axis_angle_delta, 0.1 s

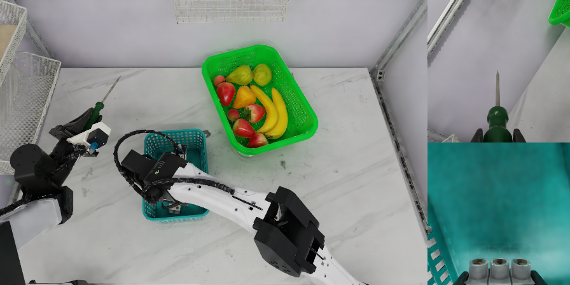R 280 121 44, 26 2 -97, -18 -98 -7, 48. L 414 307 209, 94 -35 -2, -22 -54 -81, 22. Camera 23 18 799, 48 0 -88, 0 -100 1

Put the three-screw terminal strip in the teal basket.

right position: -0.2 -1.9 -2.6; rotation: -0.94 0.34 0.01 5.6; gripper: 0.2
left position: 0.0 0.0 0.0; gripper: 0.0
